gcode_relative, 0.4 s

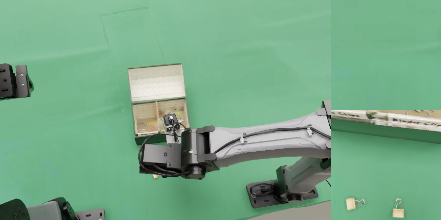R 121 -5 117, 40 6 -91, 10 -99 -3, 26. L 275 356 313, 44 0 -90, 2 -100 1, 92. Camera -97 54 799, 48 -7 -88, -15 -99 0

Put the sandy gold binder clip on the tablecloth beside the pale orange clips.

T1 G91 G1 X56.8 Y0.9 Z1.5 A2.6 B3.8 C7.4 S26.2
